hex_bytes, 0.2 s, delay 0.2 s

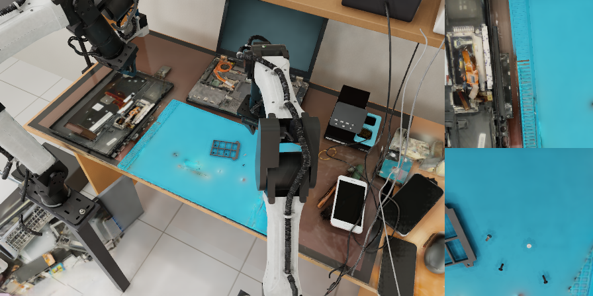R 93 692 590, 1 100 5, 89 1 -45, 22. L -231 571 688, 20 94 28, 85 -2 -53, 17. Camera 809, 0 79 61, 100 0 0

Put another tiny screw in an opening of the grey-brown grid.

800800803807803808C327FD7FD80580D7FB7FECF8
